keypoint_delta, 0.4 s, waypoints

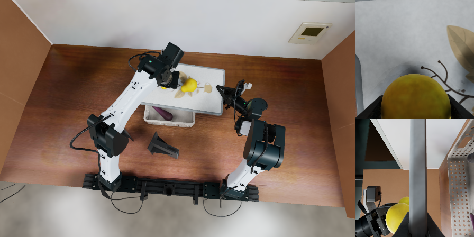R 181 752 407, -75 -3 66, -5 100 -1, 10. L -42 714 425, 6 91 41, 98 2 -19, 52. Camera 945, 0 94 33, 100 0 0

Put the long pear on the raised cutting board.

R501499500500508501501490501 L502499496491501498515502496
